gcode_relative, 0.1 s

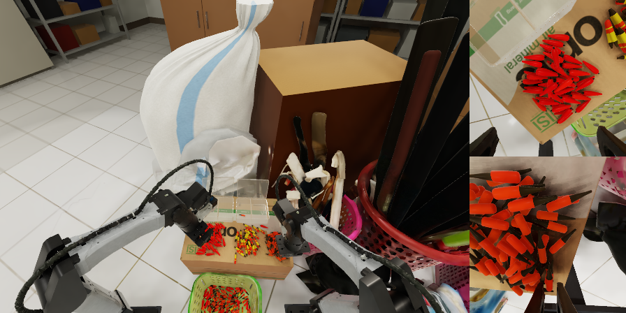R 181 -234 26, -1 -1 -100, 8 -100 1, 14. L 239 84 93, 17 -15 -97, -67 -75 0, 93. Camera -91 -52 800, 70 0 -71, -1 -100 -2

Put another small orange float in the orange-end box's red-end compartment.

T1 G91 G1 X0.0 Y0.0 Z0.0 A0.0 B0.0 C0.0 S10.8
